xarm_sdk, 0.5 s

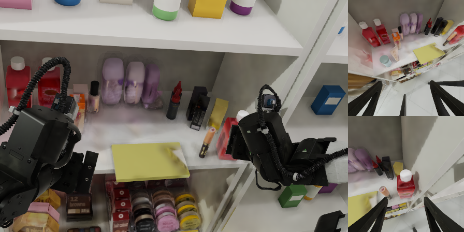R 279 -216 143, 87 -22 -43, -23 -97 2, 70. L 201 198 179, 75 -31 -58, -38 -93 0, 94. Camera -250 209 703, 69 -30 -66, -22 -95 21
right.set_servo_cartesian([278.6, -215.8, 142.9, 177.0, -64.3, -10.8])
right.set_gripper_position(636)
left.set_servo_cartesian([201.2, 198.5, 178.9, -179.8, -54.4, -22.3])
left.set_gripper_position(850)

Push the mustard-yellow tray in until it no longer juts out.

right.set_servo_cartesian([278.7, -215.8, 143.3, 177.3, -64.4, -11.1])
right.set_gripper_position(629)
left.set_servo_cartesian([231.0, 156.1, 170.1, -151.9, -49.0, -54.6])
